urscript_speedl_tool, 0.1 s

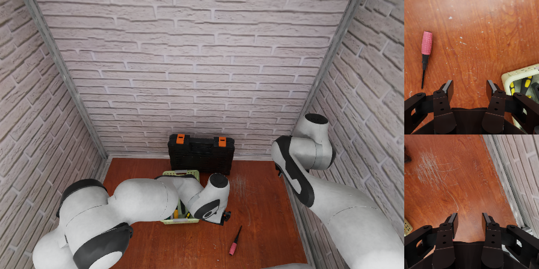R 370 782 505, 1 100 -1, 90 -1 -43, 36. L 75 1015 412, 1 100 -3, -97 2 25, 49. Camera 1157, 1 73 69, 100 -1 0

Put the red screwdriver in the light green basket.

speedl(in_tool([0.000, 0.000, 0.000, 0.00, 0.00, 0.00]), a=5) # right
rq_move(149) # right
speedl(in_tool([0.071, -0.130, 0.003, 0.00, 0.00, 0.16]), a=5) # left
rq_move(109) # left
